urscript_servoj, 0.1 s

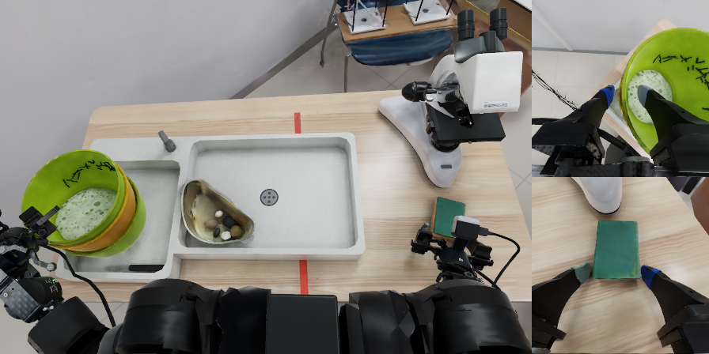R joints -17 29 -2 65 39 -3 11, 244 -337 18, 76 -21 -62, -27 -96 0, 81. L joints 8 -46 -55 75 -43 -4 59, 202 560 226, 55 44 -71, 68 -73 7, 37. Camera -4 10 864, 43 9 -90, 2 -100 -9
servoj([-0.2966, 0.5137, -0.0328, 1.1292, 0.6795, -0.0486, 0.1962]) # right
rq_move(51) # right
servoj([0.1339, -0.8068, -0.9628, 1.3066, -0.7511, -0.0676, 1.0254]) # left
rq_move(162) # left

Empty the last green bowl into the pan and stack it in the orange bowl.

servoj([-0.3872, 0.5428, 0.0119, 1.2890, 0.7010, -0.1001, 0.1244]) # right
rq_move(50) # right
servoj([0.1355, -0.8383, -1.0012, 1.3534, -0.7684, -0.0448, 1.1046]) # left
rq_move(158) # left
